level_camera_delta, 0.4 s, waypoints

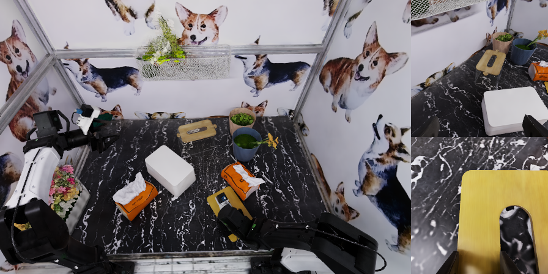R 67 868 316, -32 76 56, 87 0 49, 41. L -344 571 521, 71 32 62, 66 -1 -75, 84. Camera 882, -1 76 65, 100 1 0

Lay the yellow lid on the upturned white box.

R492464504498499497459 L500500500500500500501
